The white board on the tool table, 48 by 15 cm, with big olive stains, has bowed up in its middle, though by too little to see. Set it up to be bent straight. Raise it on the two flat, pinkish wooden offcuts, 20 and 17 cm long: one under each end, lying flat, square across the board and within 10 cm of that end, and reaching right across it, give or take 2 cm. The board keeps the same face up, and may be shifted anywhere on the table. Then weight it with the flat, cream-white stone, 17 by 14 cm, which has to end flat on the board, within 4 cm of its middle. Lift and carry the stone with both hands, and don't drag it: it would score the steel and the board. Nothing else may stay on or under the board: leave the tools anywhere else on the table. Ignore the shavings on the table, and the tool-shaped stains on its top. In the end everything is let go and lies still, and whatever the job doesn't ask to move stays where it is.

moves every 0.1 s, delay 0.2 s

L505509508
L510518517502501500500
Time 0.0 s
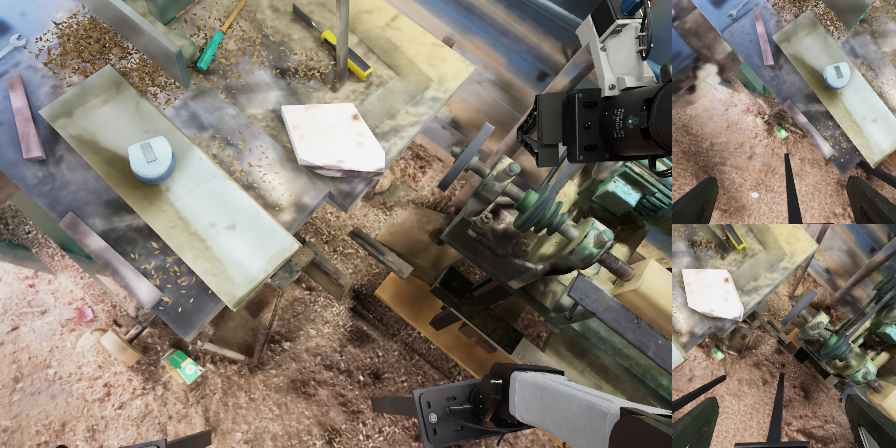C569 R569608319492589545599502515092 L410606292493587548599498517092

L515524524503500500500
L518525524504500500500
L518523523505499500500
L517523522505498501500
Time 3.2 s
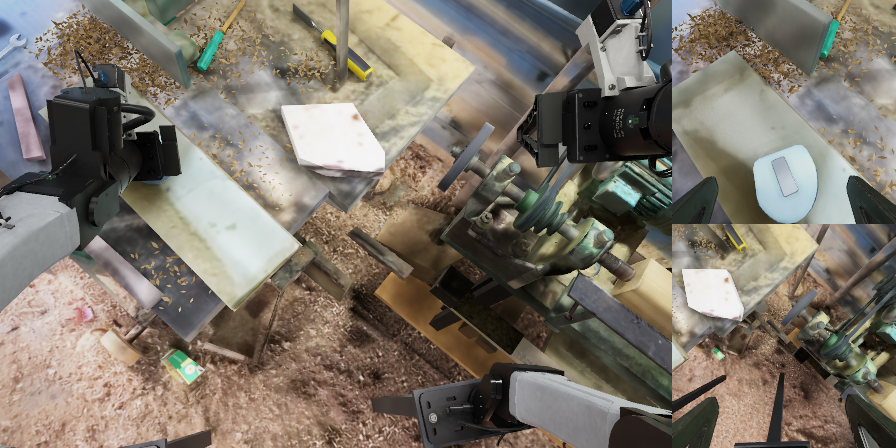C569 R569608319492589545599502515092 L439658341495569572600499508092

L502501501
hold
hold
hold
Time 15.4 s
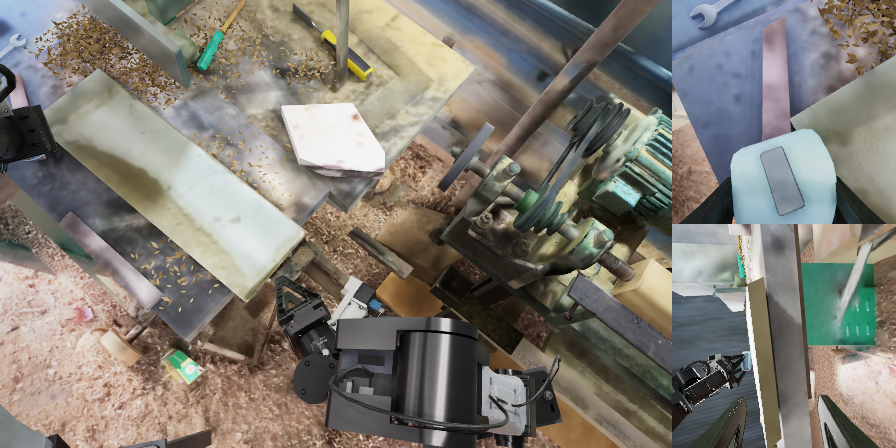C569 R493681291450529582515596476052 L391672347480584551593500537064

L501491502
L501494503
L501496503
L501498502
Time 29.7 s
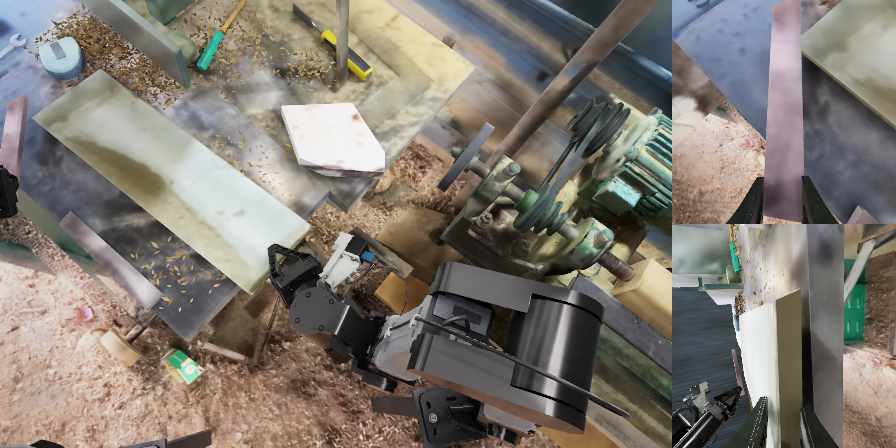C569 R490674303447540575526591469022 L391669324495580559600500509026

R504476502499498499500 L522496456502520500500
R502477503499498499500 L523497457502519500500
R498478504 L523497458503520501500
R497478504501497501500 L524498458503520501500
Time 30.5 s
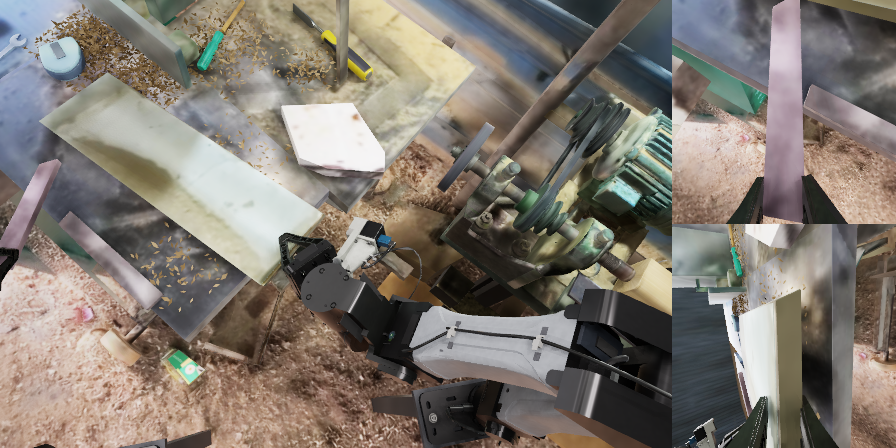C569 R494665303448548571531588464022 L398668297513582556598499479026

R493487503503498503500 L530503464504523501500
R494487503503499503500 L533504465504525501500
R494487503503499502500 L529504472504522501500
R494488502503499502500 L532505476504523502500
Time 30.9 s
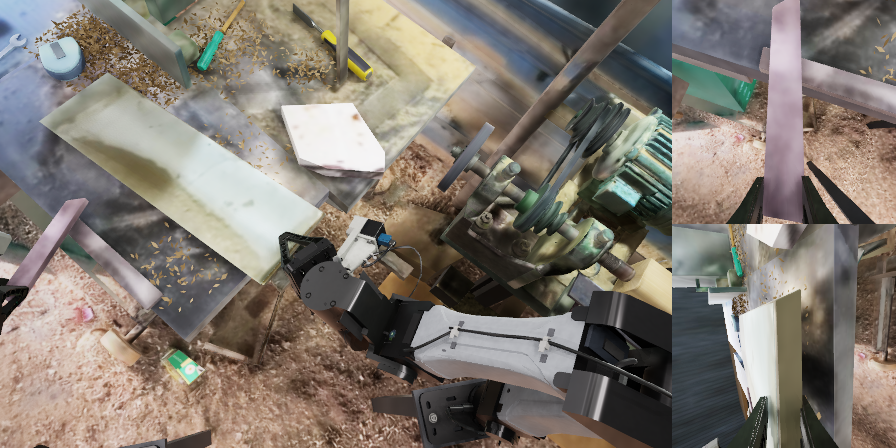C569 R494664304448548571532588464022 L405669284523582552592499461026

R494488502503499503500 L536506476503525501500
R496491501502499502500 L544507478502525500500
R497494501 L546508485503525500500
R497495501 L551508489503522499500
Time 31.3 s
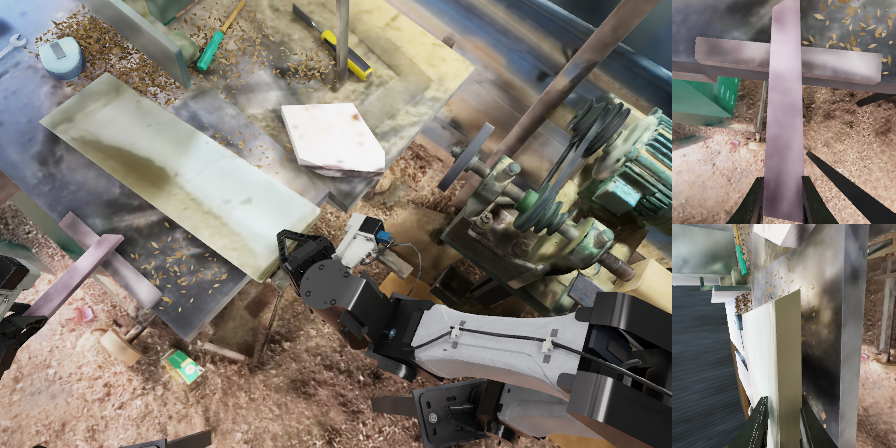C569 R493662304447547571532588466021 L412671276532583545582500442027

R498498500500500501505 L554509489502519498500
L542507490501513497500
L540506492501511497500
L543507494500510496500
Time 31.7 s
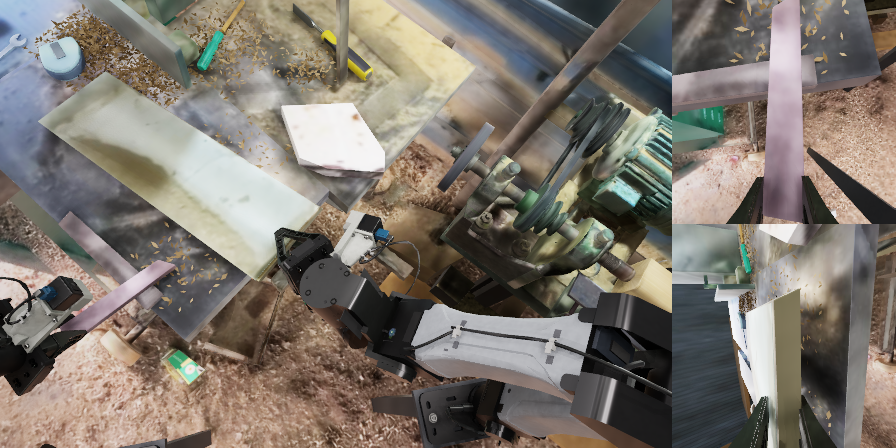C569 R493661304446546571531589467021 L426673273540584538566503425027

L538506493499507496500
L534506494497500495500
L534505497498496495500
L537505498497493495500
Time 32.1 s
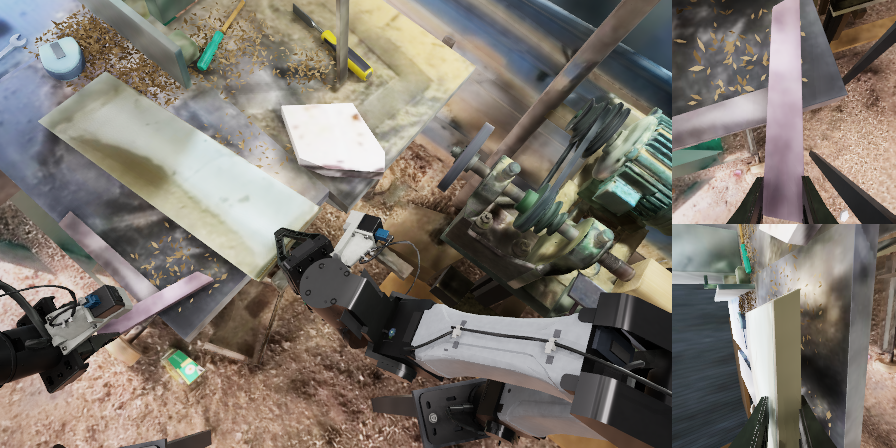C569 R493661304446546571531589467021 L436674274544583535555505417027

L535506498495489495500
L533507499493486495500
L530508499492485495500
L528508500492484496500
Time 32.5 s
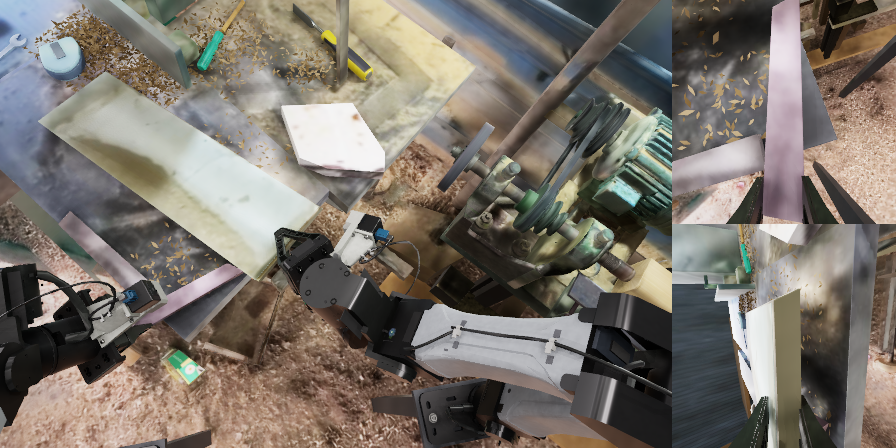C569 R493661304446546571531589467021 L447674277545580538555508417027

L526509501492484497500
L525511507492482497500
L524513512492480498500
L513511507493483499500
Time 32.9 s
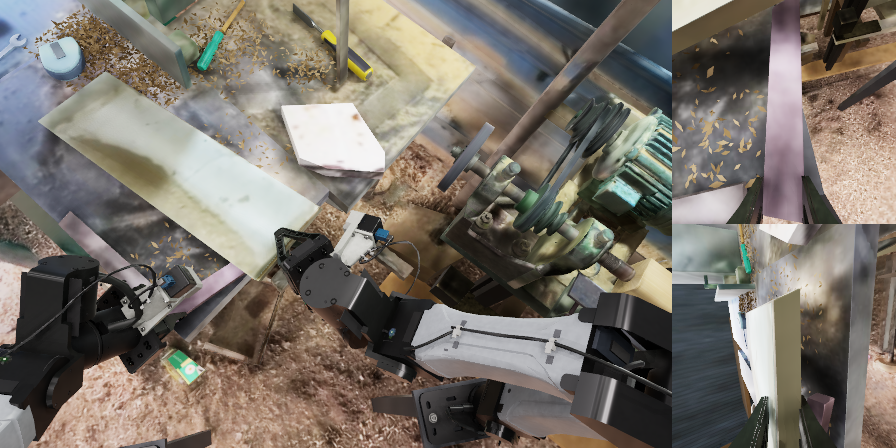C569 R493661304446546571531589467021 L459673281545579541562506422027

L510507512495484499500
L511501520499485499500
L514500521500487499500
L508499514500489499500
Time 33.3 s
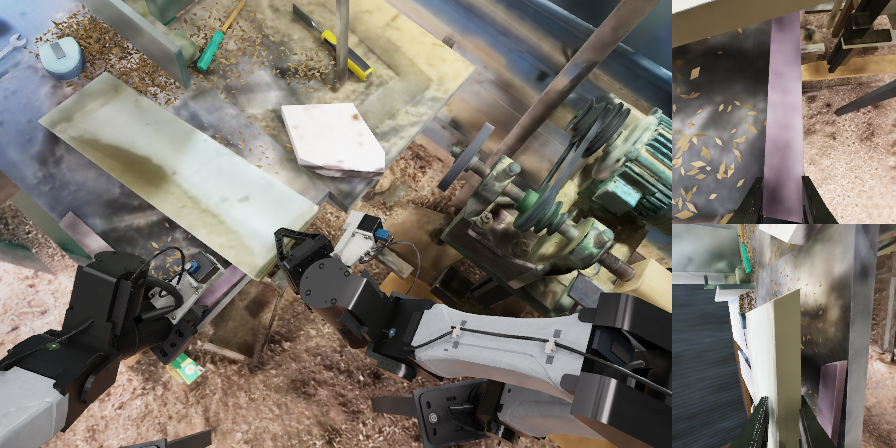C569 R493661304446545571531589466021 L464678284540582541572501430027

R502505499499500499500 L506500511500492500500
R504508498498500497500 L507500511501495500500
R505511497498500496500 L509499511501497499500
R505510497498500496500 L507498507
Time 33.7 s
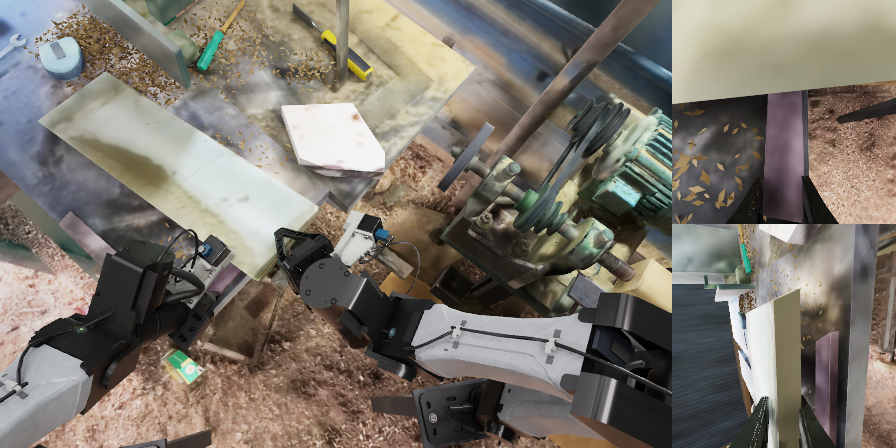C569 R493661304446545571531589466021 L467679289536582544577500436027

R505510497498500496500 L507498506
R505510498498500496500 L508498506
R505510498498500496500 L508499508
R505510498498499496500 L508499508
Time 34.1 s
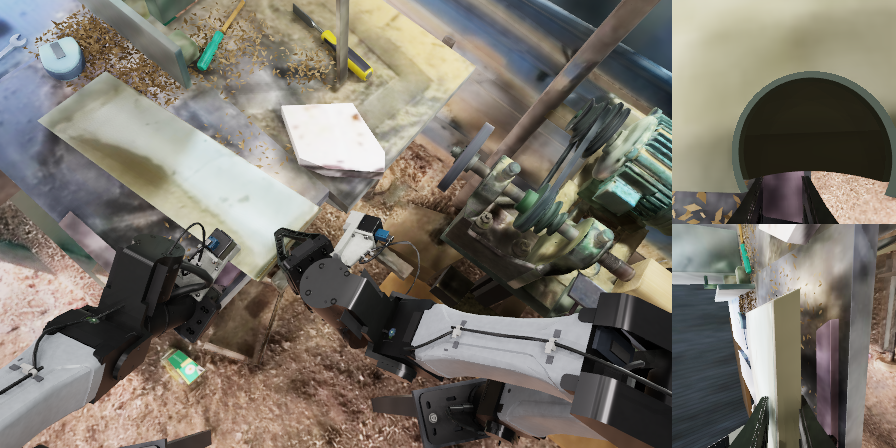C569 R492661304446546571531589466021 L469680291536582544578500437027

R504510498498499496500 L507499506
R504509498499500496500 L505498503
R504508498499500497500 L503498501
R504508498499500497500 L502498500
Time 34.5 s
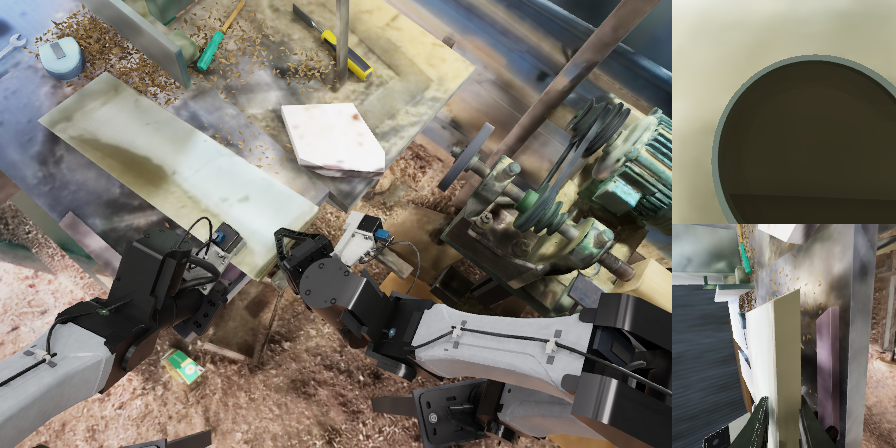C569 R492661304446546571530589466021 L471680293536582544578500437027

R504508498 L502498500
R503507498 L502498500
R503506499 L502498500
R503506499 L501498500
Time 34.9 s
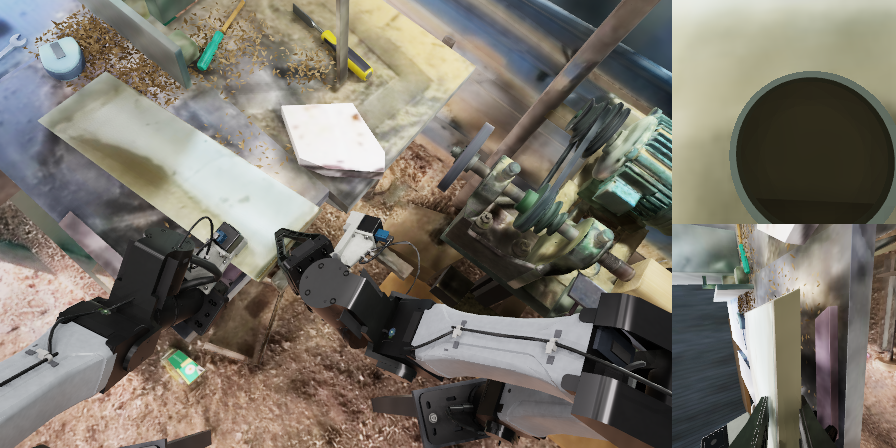C569 R493661304447546571531589466021 L471680293536582545578500438027

R503506499 L501498501
R502505499
R502505499 L501498501
R502505499 L501498501
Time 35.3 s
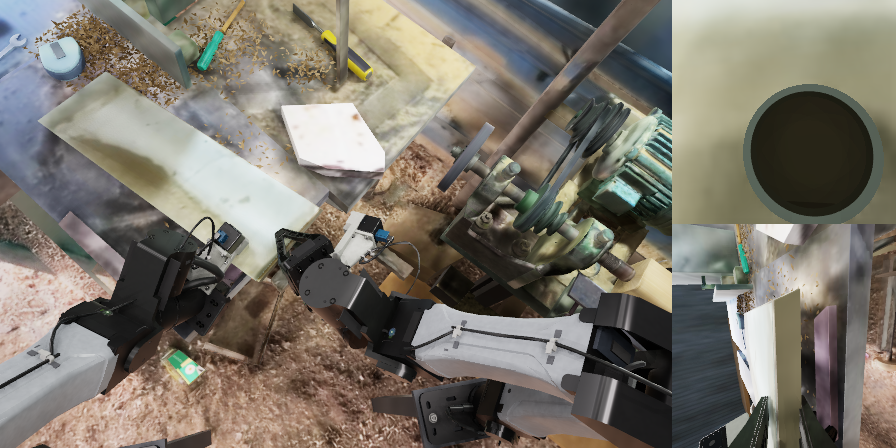C569 R493662304447547571531588465021 L471680293536582545579500438027

R502505499
R502505499
R502504499
R502503499
R501502499
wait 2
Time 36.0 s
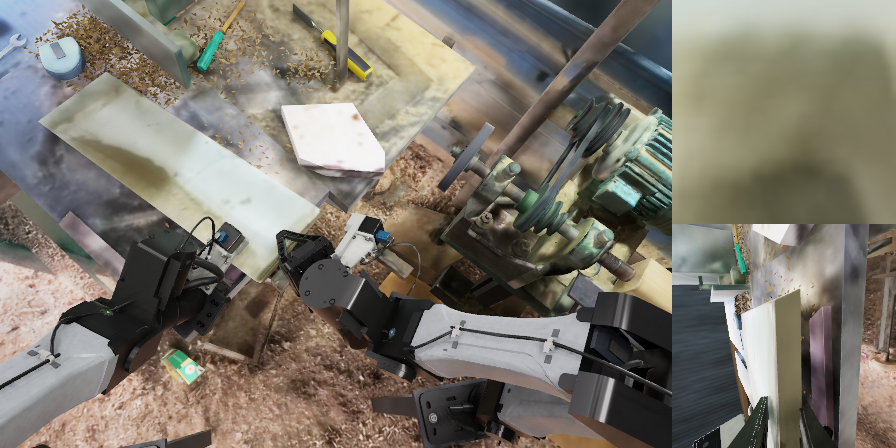C569 R493663304447547570532588465021 L472680293535582545579500438027

hold
L500499500500500500521
L500499500500500500521
L500500499500500500513
L499501498
